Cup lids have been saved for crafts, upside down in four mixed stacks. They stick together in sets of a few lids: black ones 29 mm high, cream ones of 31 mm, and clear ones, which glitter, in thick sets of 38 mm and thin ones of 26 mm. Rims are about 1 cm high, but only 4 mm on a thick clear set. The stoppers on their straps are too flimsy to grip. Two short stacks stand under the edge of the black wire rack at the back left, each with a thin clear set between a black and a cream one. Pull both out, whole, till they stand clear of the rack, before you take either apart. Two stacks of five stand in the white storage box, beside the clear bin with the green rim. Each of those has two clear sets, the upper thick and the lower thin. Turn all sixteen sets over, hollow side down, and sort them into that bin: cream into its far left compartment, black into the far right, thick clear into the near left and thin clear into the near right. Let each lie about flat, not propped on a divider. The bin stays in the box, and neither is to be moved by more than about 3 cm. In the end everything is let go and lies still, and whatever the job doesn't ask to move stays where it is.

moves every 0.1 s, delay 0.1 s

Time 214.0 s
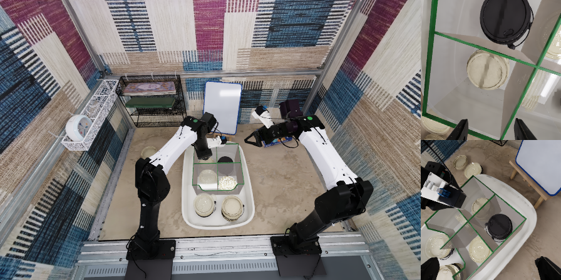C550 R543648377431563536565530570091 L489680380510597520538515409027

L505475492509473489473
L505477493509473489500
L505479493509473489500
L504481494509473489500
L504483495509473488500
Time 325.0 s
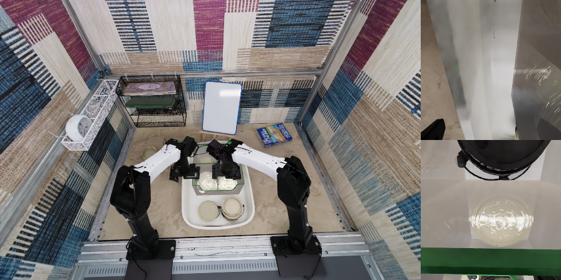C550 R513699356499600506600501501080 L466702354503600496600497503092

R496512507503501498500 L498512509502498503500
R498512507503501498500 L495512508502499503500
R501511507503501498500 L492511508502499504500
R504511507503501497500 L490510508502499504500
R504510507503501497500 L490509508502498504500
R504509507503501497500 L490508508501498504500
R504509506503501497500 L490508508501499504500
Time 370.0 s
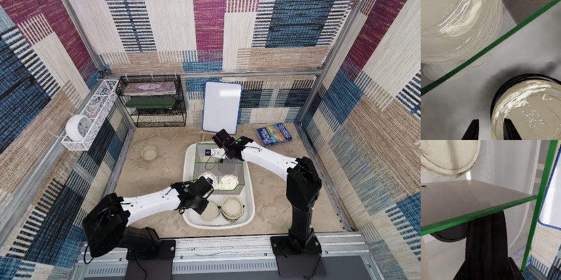C550 R522689383499581558503442581027 L483713332517594528582502442026

R500511506500503499490 L505502501500502497500
R500510505500503499490 L504502500500502498500
R501510505500503499490 L503502499499502498500
R501510505500503499490 L503502499499502498500
R501509504500503499490 L502502499
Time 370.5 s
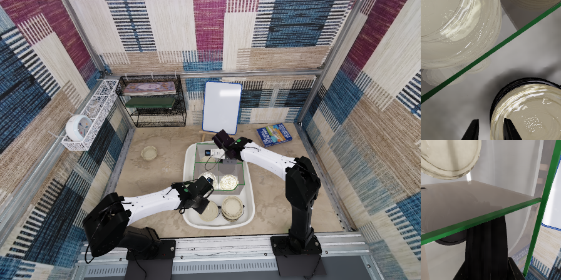C550 R522691384499582558503442582027 L484713333519594529581502442026

R501505503 L502502499
R501501502 L501502499
R501499501 L500502499
R500498501 L499502499
L499501499
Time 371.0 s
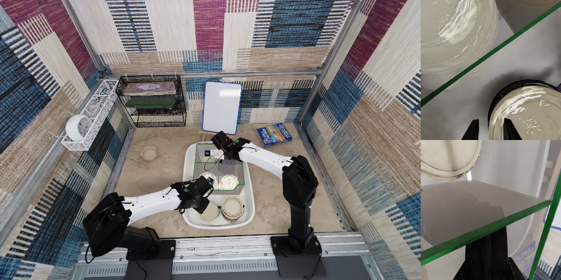C550 R522692384501582558504442581027 L484713333520594529581501441026

L499501499
L499501499
L498501499
L498501499
L499501499
R500499500500500500514 L499501499500500501475
R500499500500500500513 L499501499500500501475
R500499500500500500510 L496501499500500502490
L496501499
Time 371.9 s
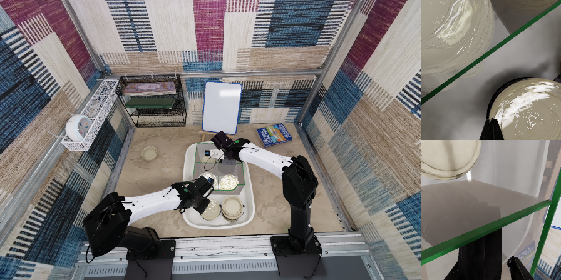C550 R522692384501581558504442581038 L485713333522593528580499441001

L496501499
L496501499
R500493495 L497498499
R500486490 L498495500
R500478485 L499489501
R499471481499500502500 L499484502
R500466483497503508500 L500476502
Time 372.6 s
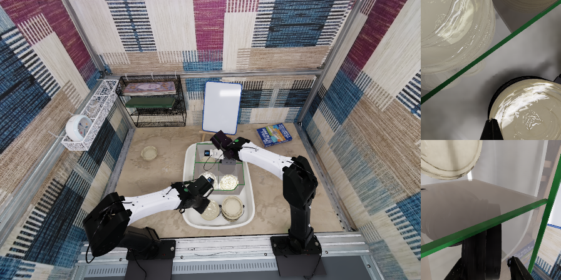C550 R522690383502582557504443582038 L484713333520594527581500441000

R502462486496505514500 L503469503
R502463488494506517500 L507455506504499495500
R501468488493506518500 L510444508507498491500
R502475490493505515500 L510447508507497489500
R501479490493504514500 L508447510508496488500
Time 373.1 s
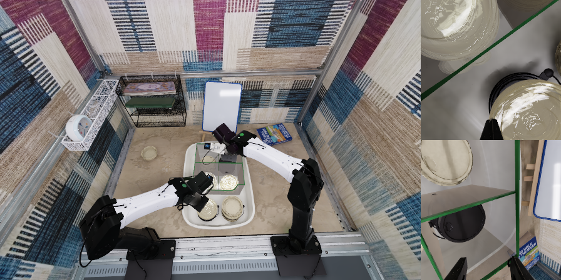C550 R521678380493584555519447583038 L483702333519594528581501441000

R500478489493503514500 L507447511508494487500
R500475490493503515500 L509442512509493485500
R500469491492505518500 L510435520511491480500
R500465491492506520500 L509433525513489476500
R499464490491506522500 L509437530514488474500
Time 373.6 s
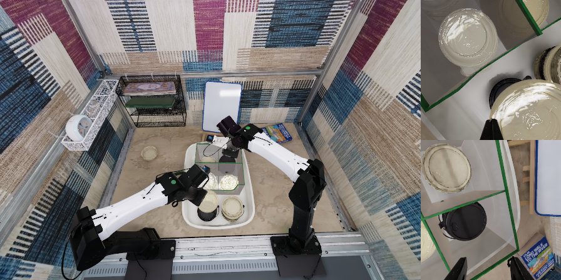C550 R520671381484585549532457584038 L482687336527589537585496447000

R498465488491506522500 L511441532515489472500
R497466488490505522500 L515445537517490470500
R496465488490505523500 L517446542518490469500
R495464489490505523500 L517450545519491468500
R495466489490505523500 L517454546519491468500
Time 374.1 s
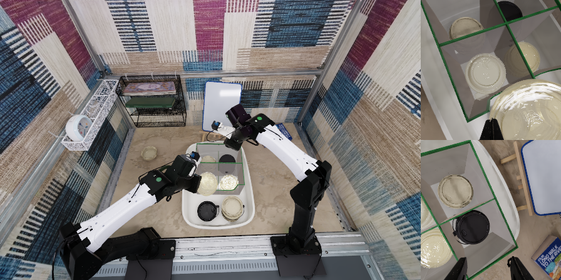C550 R520661381470584545547472584038 L481677346537577551590484459001

R493467489490505522540 L516455549520491468500
R493470490489505522540 L517452551522492468500
R491471491489505522536 L517451555523492468500
R491474493489505522515 L517452557523492468500
R491484493490503516508 L516455543520495474500
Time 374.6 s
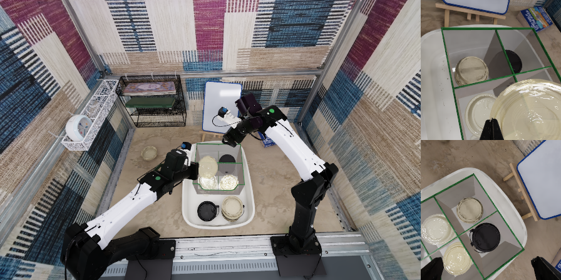C550 R519647381453577542561494579091 L482675364545557569589465471000

R490487495490502516500 L514452543521496474500
R489487497490502517500 L513450545522495473500
R490491498492502515500 L510454540520496476500
R488491500492502515500 L510456541520495477500
R484489502493503517500 L509452544522495476500
